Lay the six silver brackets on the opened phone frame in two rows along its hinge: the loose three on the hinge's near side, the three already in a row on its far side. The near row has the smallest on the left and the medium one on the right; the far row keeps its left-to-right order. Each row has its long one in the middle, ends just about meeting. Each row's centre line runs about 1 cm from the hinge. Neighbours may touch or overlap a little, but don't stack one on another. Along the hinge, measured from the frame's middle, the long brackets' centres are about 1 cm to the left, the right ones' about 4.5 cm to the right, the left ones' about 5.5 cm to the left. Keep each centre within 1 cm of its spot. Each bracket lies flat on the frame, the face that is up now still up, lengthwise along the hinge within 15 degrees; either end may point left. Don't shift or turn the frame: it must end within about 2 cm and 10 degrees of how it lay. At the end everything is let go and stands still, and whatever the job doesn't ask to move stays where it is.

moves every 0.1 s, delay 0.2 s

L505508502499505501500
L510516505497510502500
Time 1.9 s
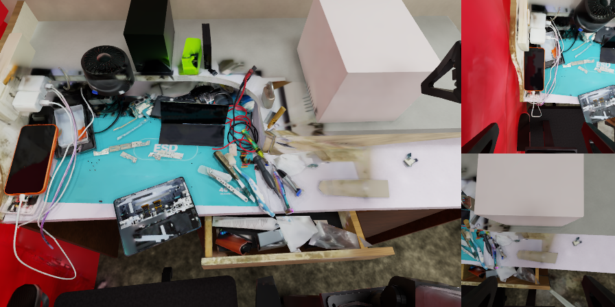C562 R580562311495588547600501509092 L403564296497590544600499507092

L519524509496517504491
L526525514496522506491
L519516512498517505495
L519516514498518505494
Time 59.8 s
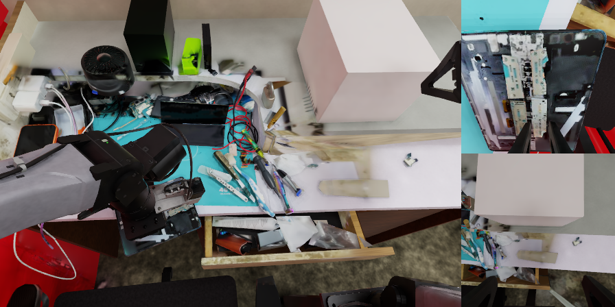C562 R580562311495588547600501509092 L464632284500600499536500407021

hold
L496490504
L493480508500501499500
L484477519501503498507
L477475529502505497507
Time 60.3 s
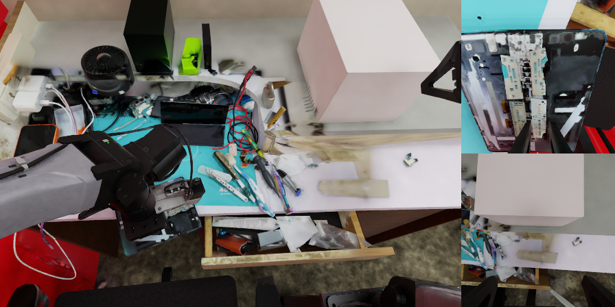C562 R580562311495588547600501509092 L463633284499600499536499407021

L473476533503506496500
L473480533502508496506
L474483533502510496505
L473487533502510496500
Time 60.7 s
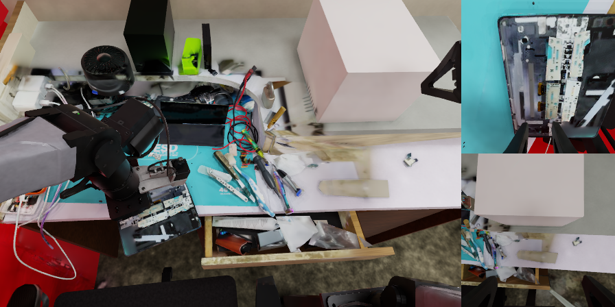C562 R580562311495588547600501509092 L457629291501600499538499407027

L472492533501511497506
L472494532501511497506
L473494534501511496500
L474495533502510496505
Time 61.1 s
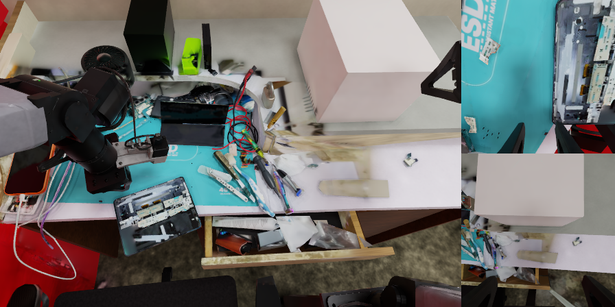C562 R580562311495588547600501509092 L447626304506600502533500406036

L476496530502510496505
L480497525501509497500
L484496521501508497500
L490495515501507498500
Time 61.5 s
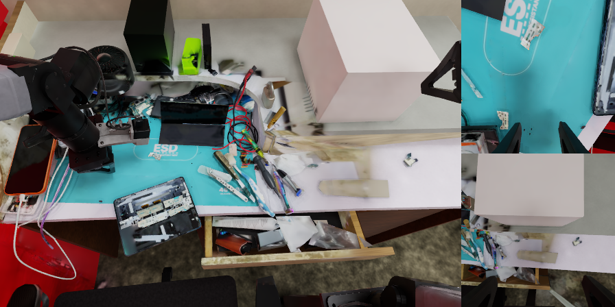C562 R580562311495588547600501509092 L438627315509600503529500404042

L492497510500506498500
L493500508500504499500
L493501508499503499500
L493501508
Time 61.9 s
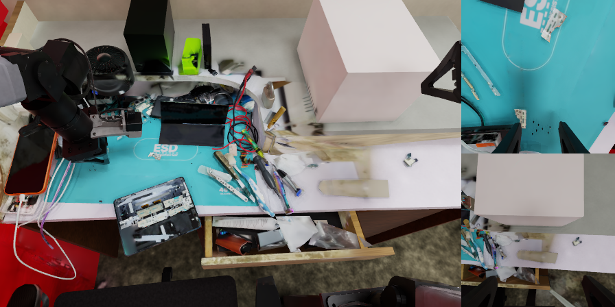C562 R580562311495588547600501509092 L435628320511599503525501403042

L493499510
L493499510
L494499510
L494499510
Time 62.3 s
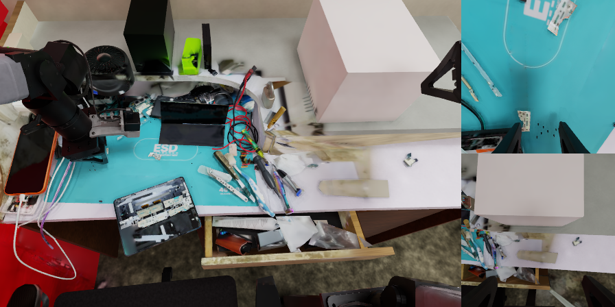C562 R580562311495588547600501509092 L433630321511599502524499403042

L496497508
L497495507
L498494506
L499494507
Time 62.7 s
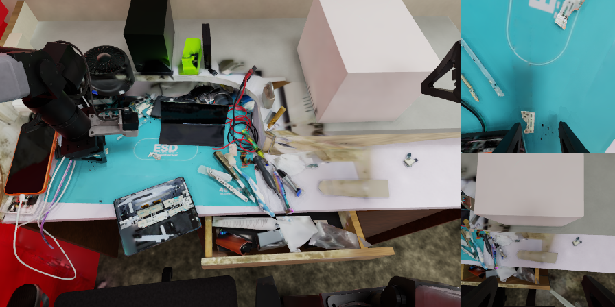C562 R580562311495588547600501509092 L432632322511599501524498403042

L499494507
L499495505
L499498500
L499500498
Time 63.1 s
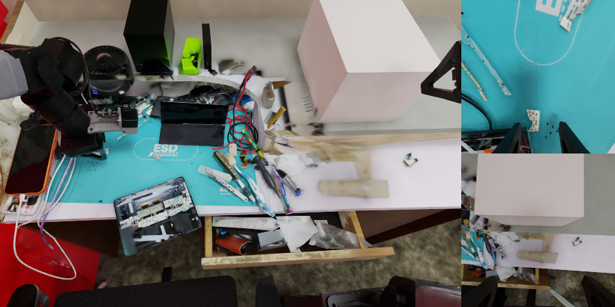C562 R580562311495588547600501509092 L432630324512599503523500403042

L500501497
L500501497
hold
hold
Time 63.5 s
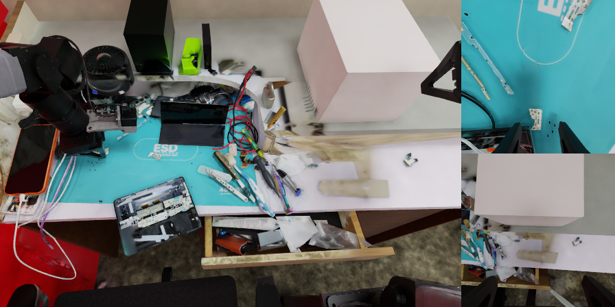C562 R580562311495588547600501509092 L432630324512599503522500402042

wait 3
L499503500
L498505501
L498508501
L498511501
L499512501
L499513501
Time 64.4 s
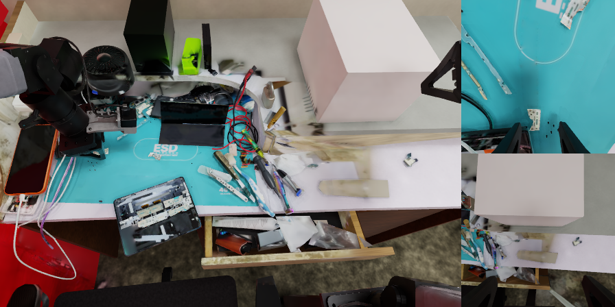C562 R580562311495588547600501509092 L431631324512599502522499403042

L499513502
L500514501
L500514502
L500513501
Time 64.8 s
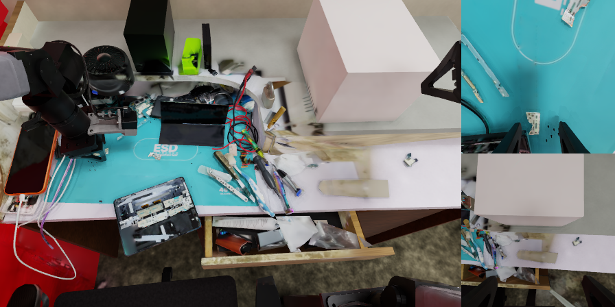C562 R580562311495588547600501509092 L431633324512599501522498403042

L500511501
L500509501
L499507501
L500507501
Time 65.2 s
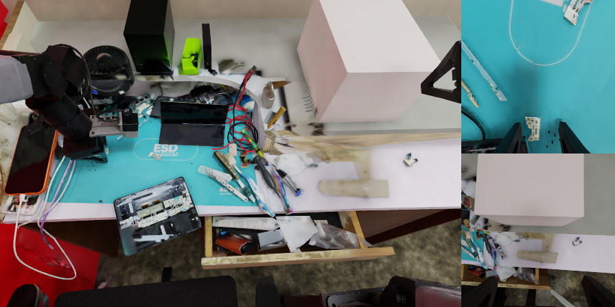C562 R580562311495588547600501509092 L431634324512599501522498403042

L500506501501500500495
L500503502501500500495
L500501501501500500495
L500501500500500500495
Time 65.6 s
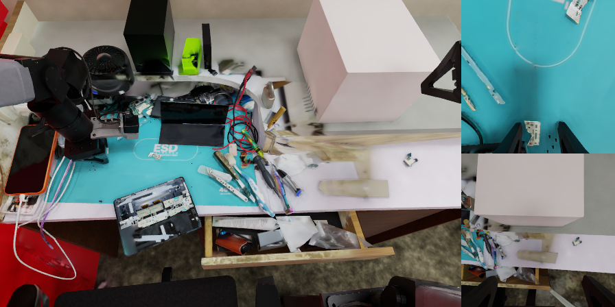C562 R580562311495588547600501509092 L431636324512599502522499403040

L499501500500500500495
L499501500500500500495
L499501500500500500495
L499501500500500500495
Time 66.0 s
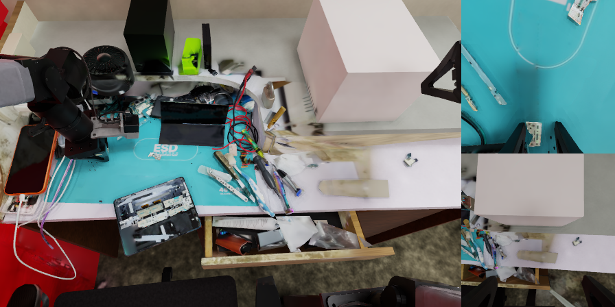C562 R580562311495588547600501509092 L431636324512599502522499403033

L499501500500500501495
L499501500500500501495
L499501499500500501495
L499501500500500501495
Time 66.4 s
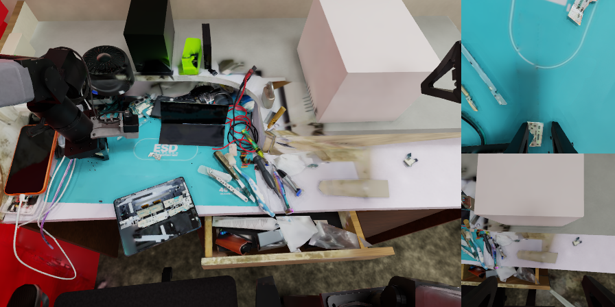C562 R580562311495588547600501509092 L431636324513599502522499403026

L499501500500500501495
L499501500500500501495
L499501500500500501495
L498501500500500501495
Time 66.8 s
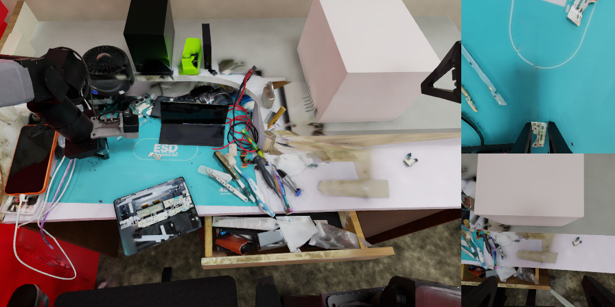C562 R580562311495588547600501509092 L432636324513599502522499403019

L499501500500500501495
L498501500500500501495
L498501500500500501495
L498494500500500501509
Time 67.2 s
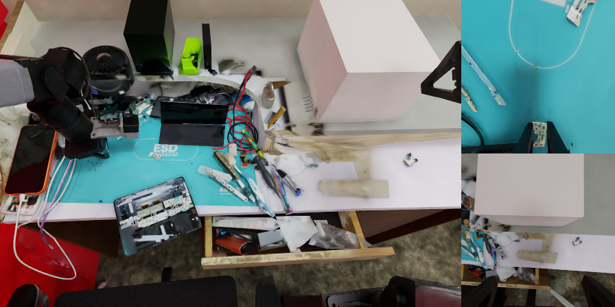C562 R580562311495588547600501509092 L432636324513599502522499403016

L499487500
L498479500
L499471500
L499471500
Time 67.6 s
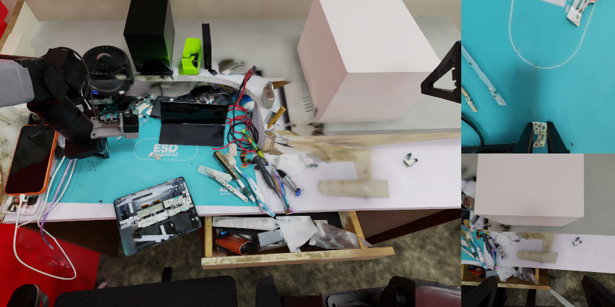C562 R580562311495588547600501509092 L432636324513599502522499403016

L499473501
L499477500
L500478500
L500478501
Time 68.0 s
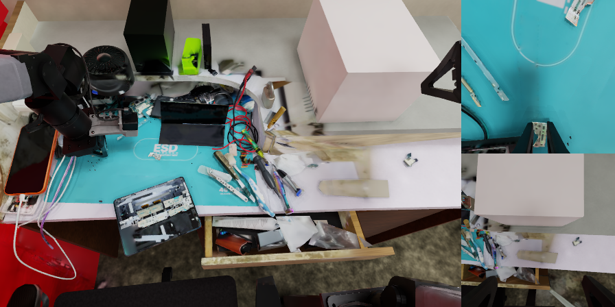C562 R580562311495588547600501509092 L431634324512599501522498403016

L500478502
L500480502
L500484500
L500490499
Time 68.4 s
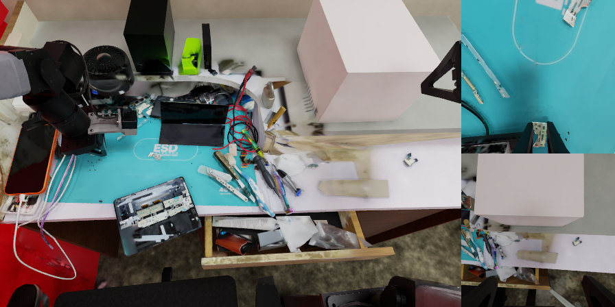C562 R580562311495588547600501509092 L431632324512599501522498403016

L500496499
hold
hold
L500501502
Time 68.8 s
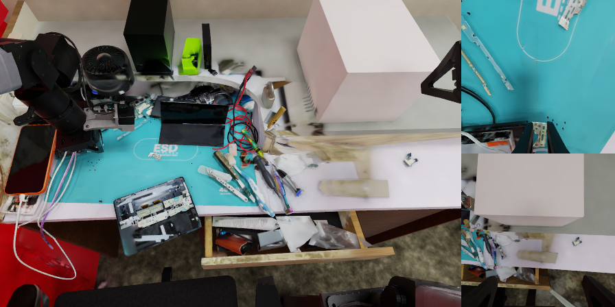C562 R580562311495588547600501509092 L431628324512599502522499403016

L500501502
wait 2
L500502500
L500502500
hold
L500502500
L504494493
L508485487500498500500
L516484475500497500500
L522485462499495500500
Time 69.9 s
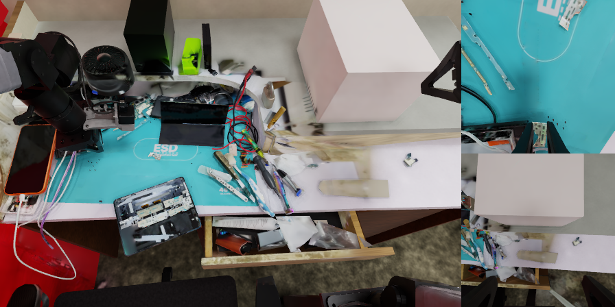C562 R580562311495588547600501509092 L431628324512599502522500403016

L524492457497495500500
L524500458497494500500
L523505459497492500500
L523508459497492500500
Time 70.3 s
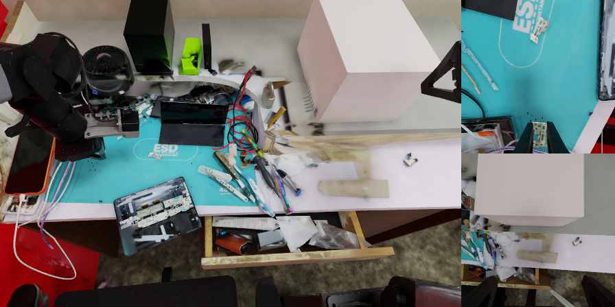C562 R580562311495588547600501509092 L437622315512599504523501403016

L525508463500492499500
L524509466501491499500
L523510467501491499500
L521511472502491499500
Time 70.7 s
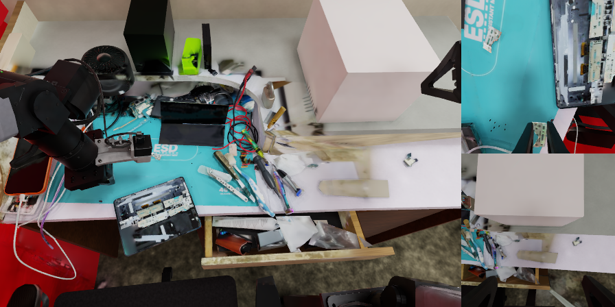C562 R580562311495588547600501509092 L443623303512599500525498403016

L518512478502491499500
L515512482502492499500
L513511487502493499500
L510509490502494499500
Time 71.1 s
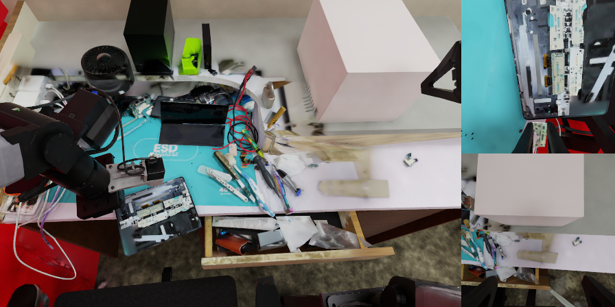C562 R580562311495588547600501509092 L449626292511599500529497404016

L507510494502495499500
L505510496502495499500
L504512497502496499500
L504512496502497499500
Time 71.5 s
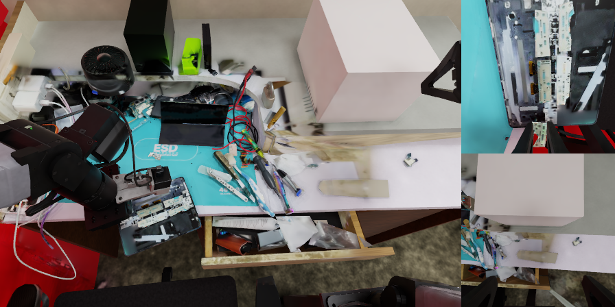C562 R580562311495588547600501509092 L452628287511599501533497406016

L504512496
L504512497
L504509498
L503507499
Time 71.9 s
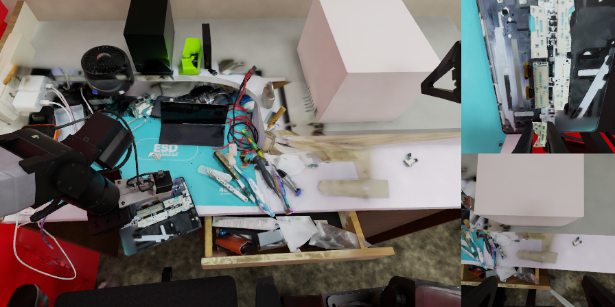C562 R580562311495588547600501509092 L453631286512599502534498406016

L503506499
L502506498
L501506497
L501506497
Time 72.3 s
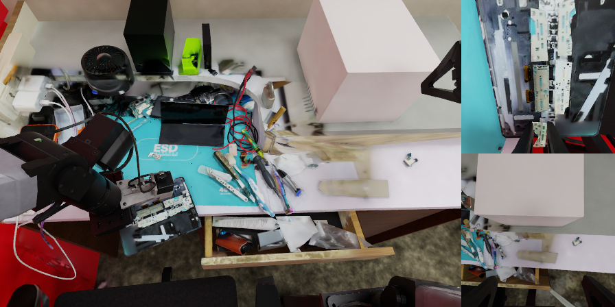C562 R580562311495588547600501509092 L453632287512599503534498406016

L501505497
L501502500
hold
hold
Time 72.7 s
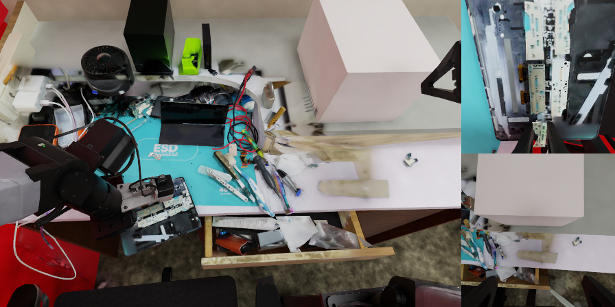C562 R580562311495588547600501509092 L453633285512599502535498406016

hold
hold
hold
L500499500500500501514
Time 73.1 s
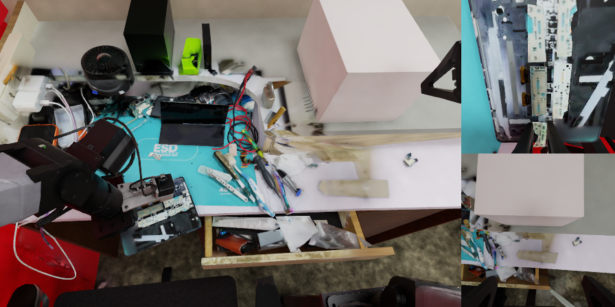C562 R580562311495588547600501509092 L453633286512599503536498407016

L500499500500500500506
hold
hold
hold
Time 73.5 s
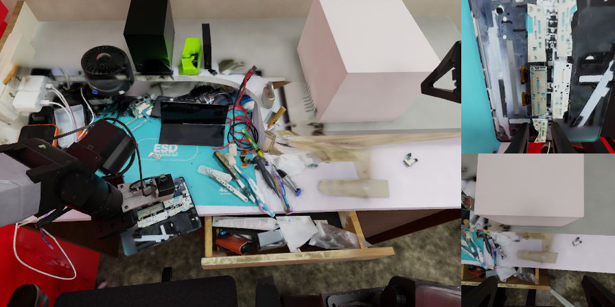C562 R580562311495588547600501509092 L453633286512599503536499407024

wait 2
L501490503500504501500
L501480506500507501500
L503475518500514503500
L503475527500520504500
L502484531498524507506
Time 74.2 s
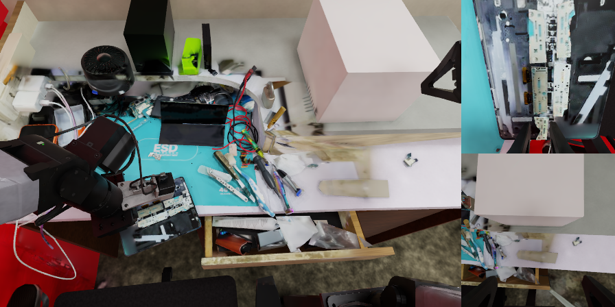C562 R580562311495588547600501509092 L454631287512599504533500406022

L498496529494526509506
L495502527493527510506
L495503528494528510500
L496504529494528510505
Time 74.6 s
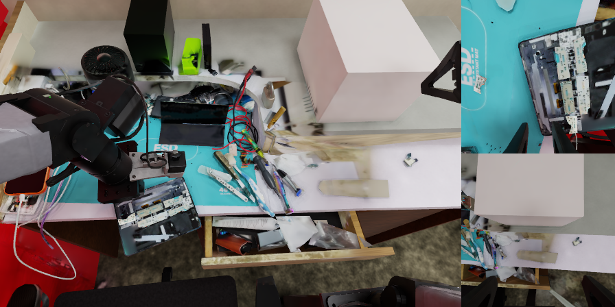C562 R580562311495588547600501509092 L458624300511599506513504401028

L496506529494528510500
L494507517494521508500
L492509513493520508500
L492510511493518507500
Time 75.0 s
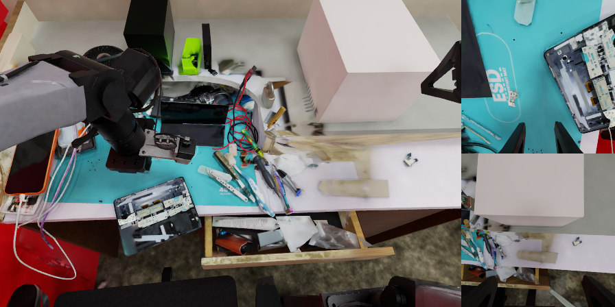C562 R580562311495588547600501509092 L461623312506600505489505401033

L494511516494518507500
L493512509494513506500
L493513504493509506500
L493515502493506505500
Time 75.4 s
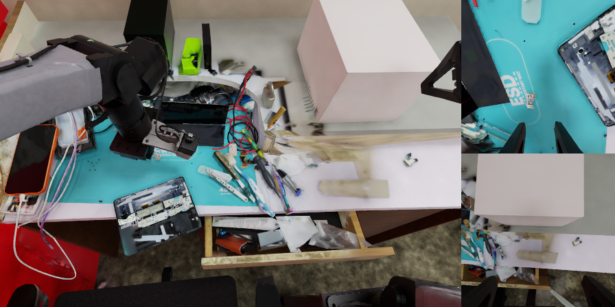C562 R580562311495588547600501509092 L462623318503600504474505403033

L493516503493504504500
L493517502493503504500
L493516503494502503500
L494515503494502503500
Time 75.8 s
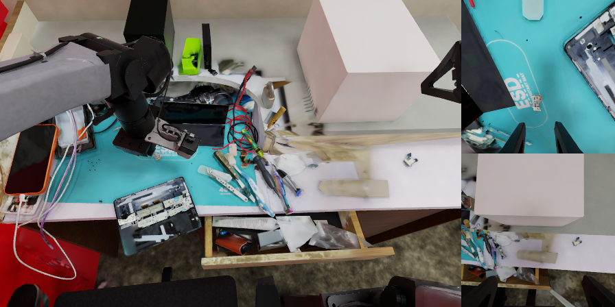C562 R580562311495588547600501509092 L462625321501600503468504405033

L494515504495502503500
L494514503495502503500
L494512501495502503500
L494511500495501503500
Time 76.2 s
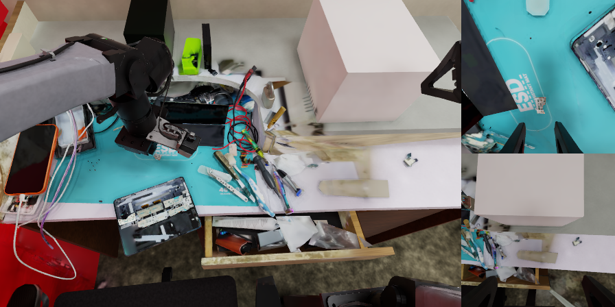C562 R580562311495588547600501509092 L462627323501600503467503406033

L494510500495501503500
L494510499495501503500
L494511498495501503500
L494509496495501503500
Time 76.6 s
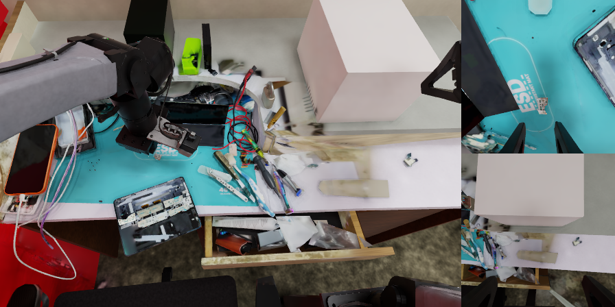C562 R580562311495588547600501509092 L462627323501600503467503406033

L495505495496501502500
L498501497
hold
hold
